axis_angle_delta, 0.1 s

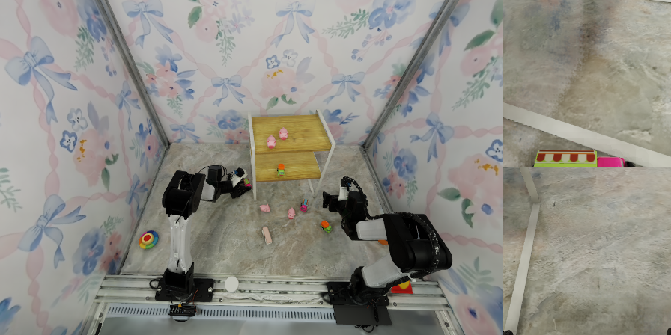R 377 -298 62, 89 4 -45, 3 -100 -3, 93. L 454 100 17, 38 -85 -37, -91 -41 -1, 47. Camera -127 61 869, 63 2 -78, 2 -100 -1

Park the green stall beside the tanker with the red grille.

right position: 0.0 0.0 0.0; rotation: 0.32 -0.80 0.51 0.1
left position: -0.2 0.2 0.7; gripper: 4.3
